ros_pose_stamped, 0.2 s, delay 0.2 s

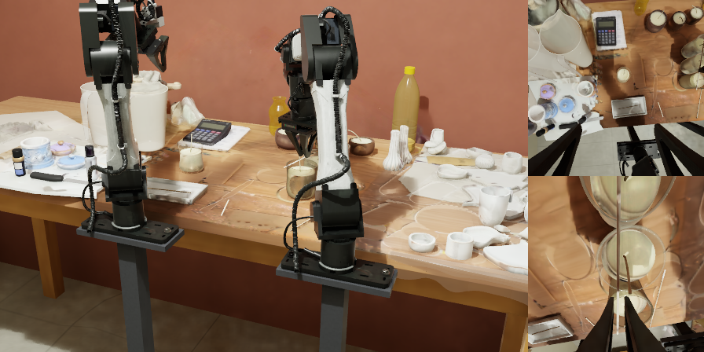R 351 -45 98, 8 -4 -100, -29 -96 1, 14. L 244 309 300, 48 -5 -87, -8 -100 1, 94. Camera -957 -442 602, 86 33 -38, 36 -93 0
right_pose: {position: {x: 0.3513, y: -0.0453, z: 0.0976}, orientation: {x: 0.988, y: -0.146, z: 0.043, w: 0.012}}
right_gripper: {position: 0.0137}
left_pose: {position: {x: 0.2443, y: 0.3093, z: 0.2996}, orientation: {x: 0.967, y: -0.039, z: 0.250, w: 0.014}}
left_gripper: {position: 0.0940}

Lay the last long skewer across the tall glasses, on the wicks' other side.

right_pose: {position: {x: 0.3112, y: -0.0610, z: 0.1271}, orientation: {x: 0.988, y: -0.147, z: 0.046, w: 0.010}}
right_gripper: {position: 0.0233}
left_pose: {position: {x: 0.2443, y: 0.3093, z: 0.2997}, orientation: {x: 0.967, y: -0.039, z: 0.251, w: 0.014}}
